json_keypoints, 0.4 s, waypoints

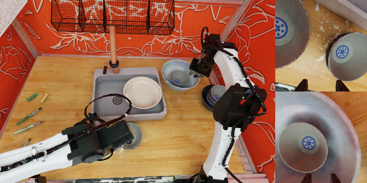R 508 -352 129, 30 5 -95, -40 -90 -17, 26. L 156 56 133, 31 -12 -94, 43 -87 25, 38. Camera 0 0 717, 56 -7 -83, -3 -100 7
{"right": {"points": [472.8, -357.6, 243.8, 517.6, -330.9, 133.3, 499.2, -372.2, 125.4]}, "left": {"points": [118.6, 70.0, 246.6, 168.4, 30.6, 140.8, 143.5, 81.2, 126.2]}}

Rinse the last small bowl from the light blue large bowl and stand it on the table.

{"right": {"points": [482.7, -369.0, 233.1, 525.4, -340.1, 122.3, 507.2, -381.1, 114.0]}, "left": {"points": [115.3, 52.2, 240.2, 169.0, 14.4, 135.6, 140.8, 63.1, 119.8]}}
